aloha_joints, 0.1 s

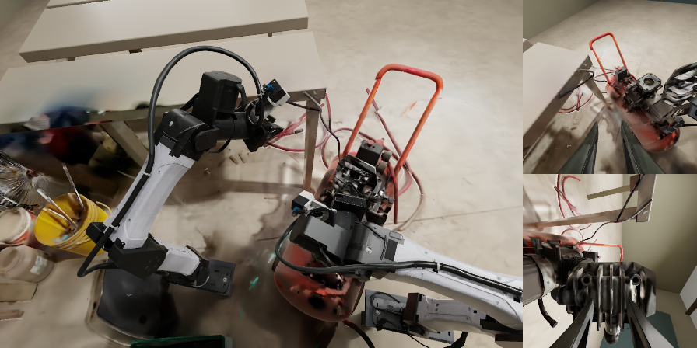R joints 77 80 77 -65 67 -21, 212 -80 754, 93 -6 -37, 37 -6 93, 40. L joints -26 82 104 -59 16 20, 321 106 842, 57 -57 -59, -76 -64 -12, 28. Camera -86 8 1343, 47 18 -87, 20 -98 -9
[-0.455, 1.437, 1.808, -1.036, 0.278, 0.350, 0.30, 1.342, 1.391, 1.337, -1.143, 1.166, -0.374, 0.44]

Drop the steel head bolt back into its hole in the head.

[-0.352, 1.423, 1.769, -0.966, 0.161, 0.212, 0.31, 1.245, 1.529, 1.522, -1.356, 1.082, 0.182, 0.00]
